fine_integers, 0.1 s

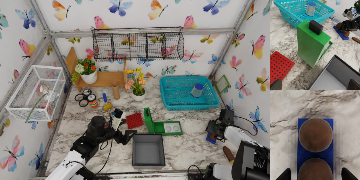R 262 -420 35, 40 -26 -88, -53 -85 0, 67. L 214 91 203, 46 -81 -36, -78 -56 28, 91. Camera -132 63 886, 65 -1 -76, -2 -100 -1
26222,-42015,3495,28012,-8109,7150,6654,21398,9133,20308,19807,-7862,11364,9094

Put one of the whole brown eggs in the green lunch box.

26259,-42011,3569,28056,-8007,7178,6120,21242,9131,20619,19717,-7920,11456,9124
